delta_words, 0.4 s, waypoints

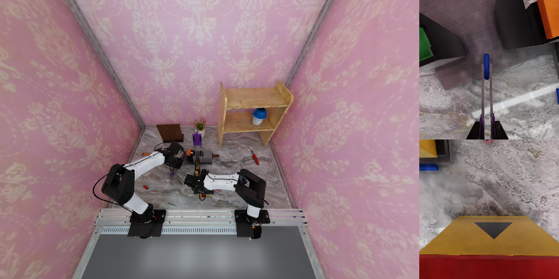R -31 861 262, 1 98 21, 100 -1 -1, 76. L -219 826 418, 9 97 24, 95 -1 -32, 14. Camera 898, 0 79 62, 100 0 0

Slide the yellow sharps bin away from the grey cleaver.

R down 2 near 1 tipaway 0 open 17 L close 3
